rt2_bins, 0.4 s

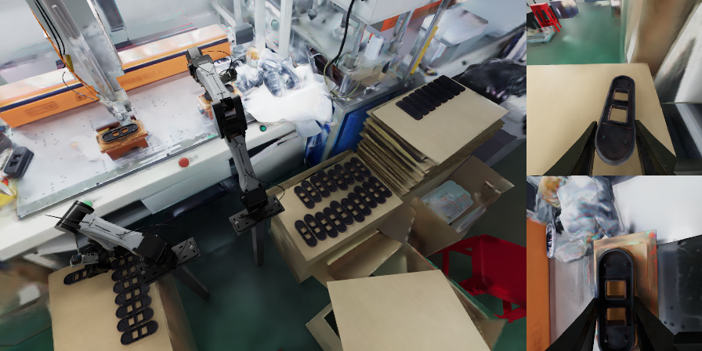R 512 -284 429, 36 -44 -83, -91 2 -40, 47. L 216 522 35, -3 88 -48, 100 1 -4, 50. Camera -392 20 1184, 47 -28 -84, -51 -86 0

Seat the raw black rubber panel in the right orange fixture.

0 126 128 128 128 127 127 137 139 131 113 120 128 135 130
